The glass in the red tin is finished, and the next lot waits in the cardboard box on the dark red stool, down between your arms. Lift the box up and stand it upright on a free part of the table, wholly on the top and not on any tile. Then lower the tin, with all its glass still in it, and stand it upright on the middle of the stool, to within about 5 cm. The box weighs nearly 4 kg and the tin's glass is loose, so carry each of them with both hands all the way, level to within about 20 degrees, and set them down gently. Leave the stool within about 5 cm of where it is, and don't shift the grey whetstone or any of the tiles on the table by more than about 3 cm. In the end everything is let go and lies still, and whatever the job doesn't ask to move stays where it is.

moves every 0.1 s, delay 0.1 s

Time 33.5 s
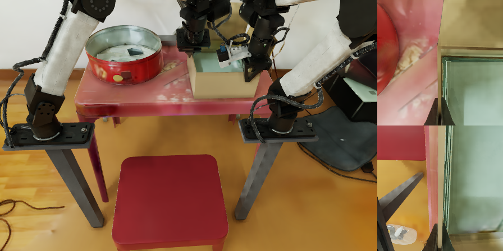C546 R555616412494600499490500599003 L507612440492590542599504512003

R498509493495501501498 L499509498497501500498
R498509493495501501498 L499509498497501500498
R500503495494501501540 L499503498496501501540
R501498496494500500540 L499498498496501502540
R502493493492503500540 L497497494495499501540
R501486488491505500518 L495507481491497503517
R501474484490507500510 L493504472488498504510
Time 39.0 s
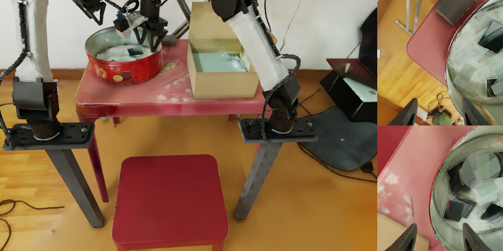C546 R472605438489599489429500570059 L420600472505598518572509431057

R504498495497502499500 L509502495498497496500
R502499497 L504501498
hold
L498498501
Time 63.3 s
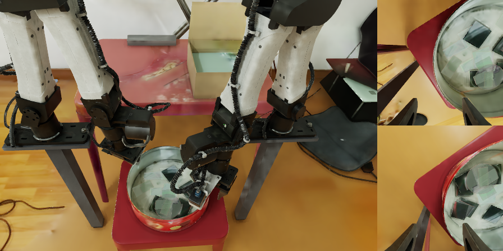C546 R521657339494599484413503549059 L463653359505598518591504458057

hold
hold
hold
hold
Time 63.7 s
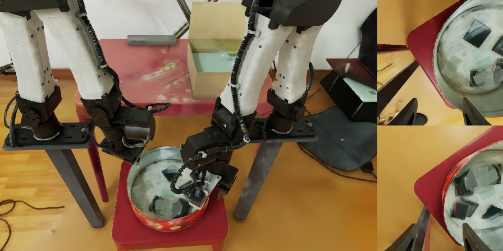C546 R521657339494599484413503549059 L463653359505598518591504458057

done
